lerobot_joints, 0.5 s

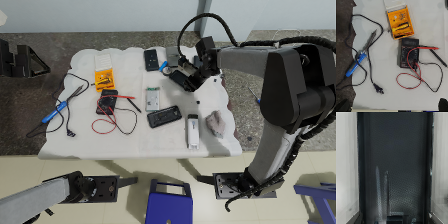R joints 15 122 84 -35 -12 -31, 439 -126 15, 24 27 -93, 74 -67 -1, 67. L joints 14 77 98 -83 6 12, 276 330 306, 48 1 -88, 0 -100 -1, 93. Camera 42 -6 552, 42 -1 -91, -2 -100 0
{"right_j1.pos": 15.2, "right_j2.pos": 121.9, "right_j3.pos": 84.4, "right_j4.pos": -34.7, "right_j5.pos": -11.7, "right_j6.pos": -30.5, "right_grip.pos": 72, "left_j1.pos": 13.9, "left_j2.pos": 76.8, "left_j3.pos": 97.8, "left_j4.pos": -83.0, "left_j5.pos": 5.9, "left_j6.pos": 12.3, "left_grip.pos": 100}

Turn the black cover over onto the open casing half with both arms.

{"right_j1.pos": 14.6, "right_j2.pos": 119.5, "right_j3.pos": 83.9, "right_j4.pos": -34.8, "right_j5.pos": -11.8, "right_j6.pos": -31.2, "right_grip.pos": 66, "left_j1.pos": 12.4, "left_j2.pos": 79.7, "left_j3.pos": 95.5, "left_j4.pos": -71.0, "left_j5.pos": 10.6, "left_j6.pos": 3.4, "left_grip.pos": 91}
